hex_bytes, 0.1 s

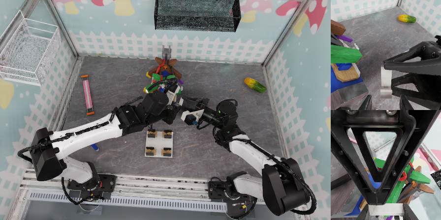R 83 706 435, -84 6 54, 25 -84 48, 37. L 49 694 413, 60 54 59, 76 -14 -64, 32. Camera 944, 1 87 49, 100 -1 0

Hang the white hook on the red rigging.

800800800800800800FFF8047F981D800800800A71
